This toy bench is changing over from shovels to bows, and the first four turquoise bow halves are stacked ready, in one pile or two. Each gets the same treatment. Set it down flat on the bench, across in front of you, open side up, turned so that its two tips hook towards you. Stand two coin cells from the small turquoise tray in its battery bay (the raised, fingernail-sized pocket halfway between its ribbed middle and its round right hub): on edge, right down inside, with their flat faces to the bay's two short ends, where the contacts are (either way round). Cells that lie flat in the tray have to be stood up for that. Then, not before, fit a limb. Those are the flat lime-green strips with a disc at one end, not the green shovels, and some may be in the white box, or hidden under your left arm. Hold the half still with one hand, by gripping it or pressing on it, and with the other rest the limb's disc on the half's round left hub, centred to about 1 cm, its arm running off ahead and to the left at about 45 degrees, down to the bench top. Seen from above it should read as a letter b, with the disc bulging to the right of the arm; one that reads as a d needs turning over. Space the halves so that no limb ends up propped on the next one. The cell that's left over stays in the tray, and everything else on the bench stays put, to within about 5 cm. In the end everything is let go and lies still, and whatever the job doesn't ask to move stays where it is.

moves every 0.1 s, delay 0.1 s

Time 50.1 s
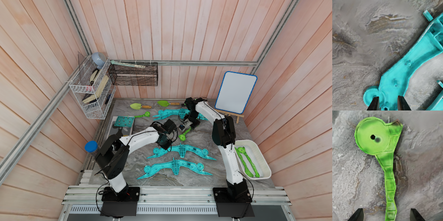C550 R550709382494599490440504580050 L502705351512596524571509430020

R518472491503520503500 L467493515497523498500
R517475493504521503500 L468492515498523498500
R516477494505521504500 L470490517498524498500
R514477495505521504500 L471492517498524498500
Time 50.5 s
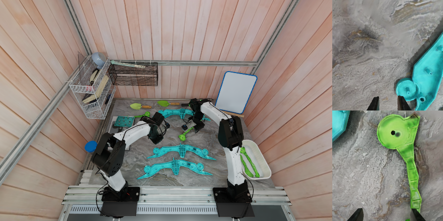C550 R557706377493599490455506589050 L489704359514597521559509420020

R514477495505521505500 L471496517497523498500
R514477496505521505500 L469499515495523498500
R514477495505521505500 L469498515495523498500
R513478494505521505500 L470497515496523497500
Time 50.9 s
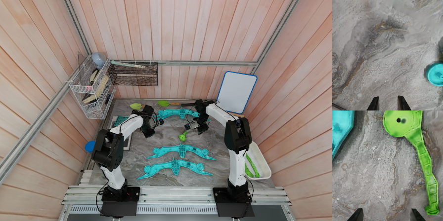C550 R563704372492599493472505596050 L477703368515598516544508411020

R513478494505521505500 L471497514496523497500
R513479494505521505500 L471497514496523497500
R513479495505521505500 L471498513496522497500
R513479494505521505500 L471498513495522497500
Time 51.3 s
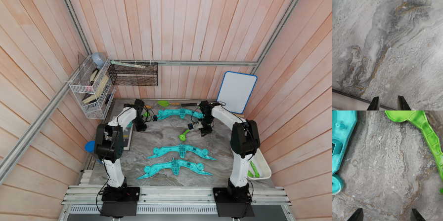C550 R568702368491599495490504599050 L465702378515598513528508404020

R513479494505521505500 L470498512495522497500
R513480493505521505500 L471497512495521496500
R514480494505521505500 L470498511494521496500
R514481493505521505500 L470498510494521496500
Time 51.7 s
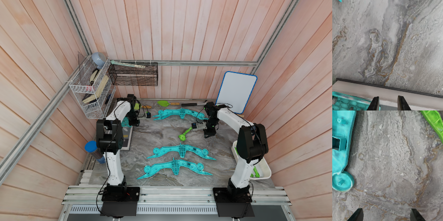C550 R573700364490599498506503600050 L455701386514598510514508401020

R514481494505521505500 L471498510494520496500
R515481492505522505500 L471506505494519496500
R516481491505523505500 L471512503493518496500
R513482493505521505500 L477514497493514496500
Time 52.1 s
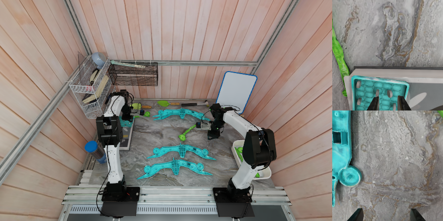C550 R578698360490599501526502597050 L443702394514599506498507400020

R515481492505522505500 L488510494494510495500
R517481491505525505500 L499504489495507495500
R522481488505528505500 L504499490496505495500
R523480487505529504500 L505498491497503496500
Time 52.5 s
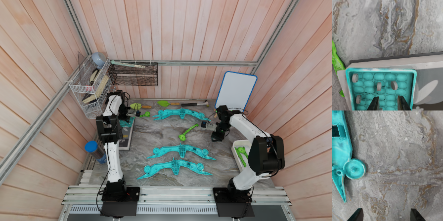C550 R586695354489599505549501587050 L438705395514599502489503401020

R514483493505521504500 L505499492497502496500
R512485493504519504500 L505500492497501496500
R512487492504518503500 L505500493497501496500
R514487490503518503500 L504500495498500496500
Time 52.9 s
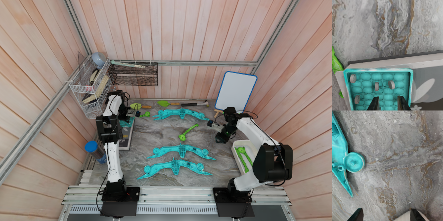C550 R591693350489599508565501576050 L438705394515599500487502401020

R510486495504514503500 L503500496499500497500
R508487496504512503500 L502501498
R507489496503511503500
R507489495503511502500
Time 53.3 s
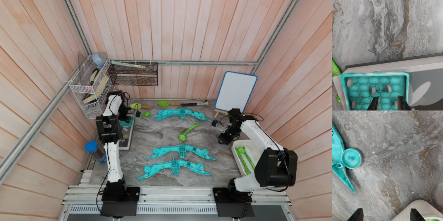C550 R594691348490599510574501567050 L439705393518598498487501401020

R507488496504510502500
R506489495504510502500
R507489495504510502500 L499499501
R507489496504509502500 L499498502
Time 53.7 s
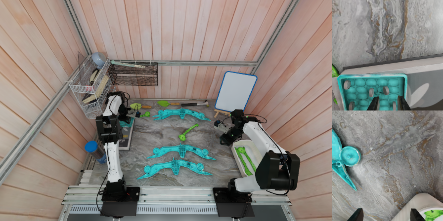C550 R596690346490599511579501561050 L439705393518598498487500401020

R504490499504507502500 L499498502
R502491500503505502500 L499498502
R500491501503503502500 L499498502
R500492501503502501500 L499498501
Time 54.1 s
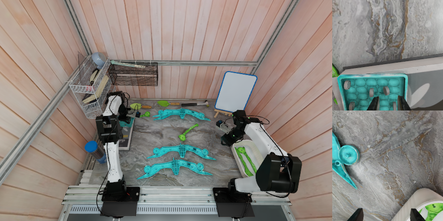C550 R597690345490599511581501558050 L439705393518598498487501401020

R500491502504502501500 L499498501
R500491502504502501500 L500498501
R500492502504502501500 L500498500
R500494502503502501500 L500498500
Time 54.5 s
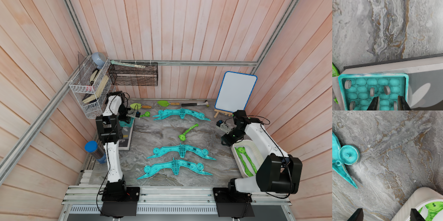C550 R597689345491599513582501557050 L439705393518598498487501401020

R499496502 L500498500
R499499502
R499499502
R500499502
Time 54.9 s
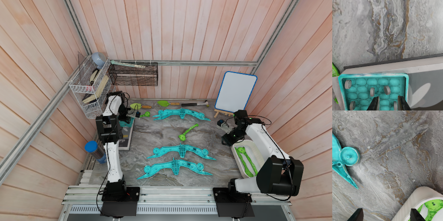C550 R597688345490598514583500556050 L439705393518598498487501401020

hold
L500499500500493500493
L500501500500485500493
L500501500500479500500
L501500502500475500500
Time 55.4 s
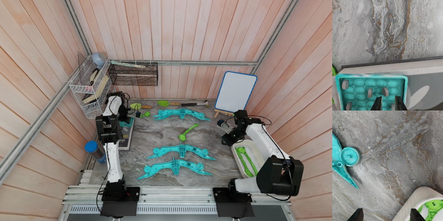C550 R597688345490598514583500556050 L439707392518598498496499400014

L500500504501474500500
L500500505501473500500
L501503505501480500500
L501505506502487500500
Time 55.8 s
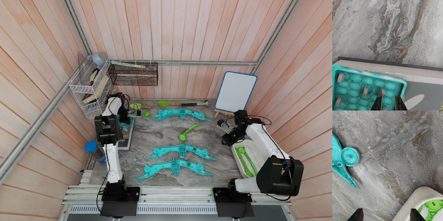C550 R597688345490598514583500556050 L439707392517599501517499401014

L501504505502493500500
L502503504502496500500
L502503504
L502505503
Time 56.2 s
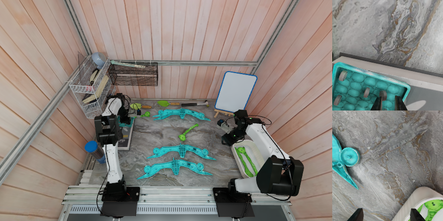C550 R597688345490598515583500556050 L439708393517599504525500403014

L503507503
L503505504
L503502505
L502501505
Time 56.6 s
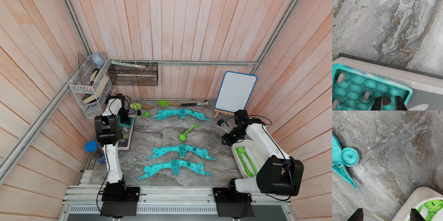C550 R597688345490598515583500556050 L439710393517599504525500403014

L502501504
L502501504
L502501504
L502501504
L501501504
L500501504
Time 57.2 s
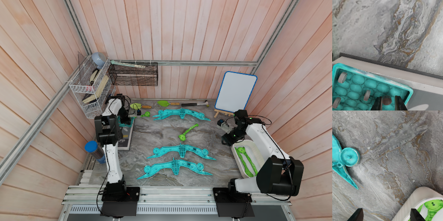C550 R597688345490598515583500556050 L439709393516599505526500403014

L501502503
L501504501
L501505500
L501505499
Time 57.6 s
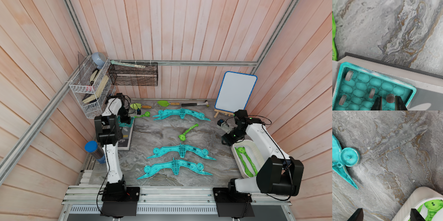C550 R597688345490598515583500556050 L439709394516598506526502404014

L501505499
L501504499
L501504499
L501502499
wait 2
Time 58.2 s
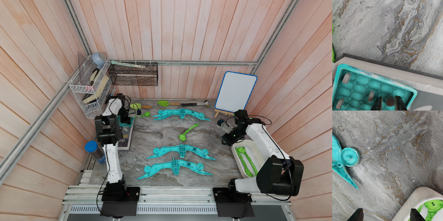C550 R597688345490598515583500556050 L439710394516598506526501403014

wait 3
L500498500
L500495500
L500493500
L500491499
L500488498
L500485497
L496488496499507502508
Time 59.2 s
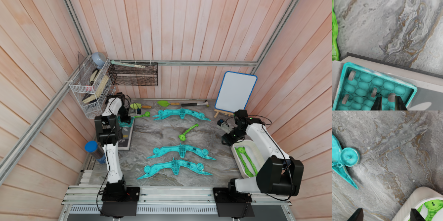C550 R597688345490598515583500556050 L439707395516598507526502403014

L491493493499515505508
L492498492498514505505
L488499492498516507500
L486499493498516508500
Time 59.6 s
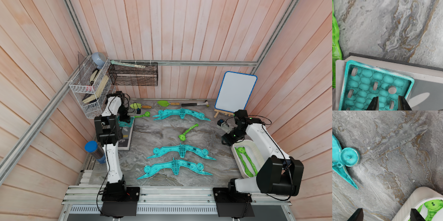C550 R597688345490598515583500556050 L438705394515599505516503401021

L485500493498517508500
L485501493497518508500
L484501492497518508500
L484500492497518509500
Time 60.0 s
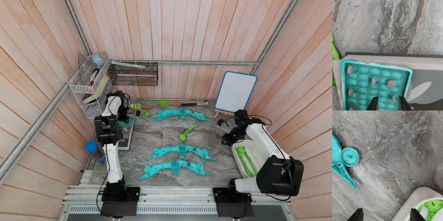C550 R597688345490598515583500556050 L436705394510599503499503400021

L487500493498514507500
L490499494498509506500
L491499495498505504500
L493499495498503503500
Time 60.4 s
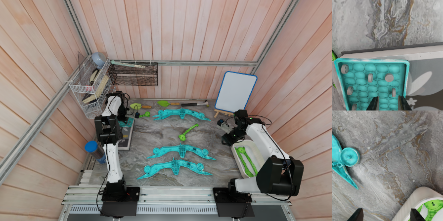C550 R597688345490598515583500556050 L434705393507600502489503401021

L493499495498502503500
L494499495498502503500
L495499496498501502500
L496499497
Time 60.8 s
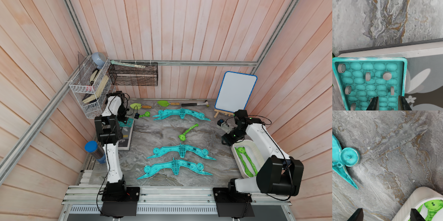C550 R597688345490598515583500556050 L433705392505600501487501401021

L498499498
L498500499
hold
hold
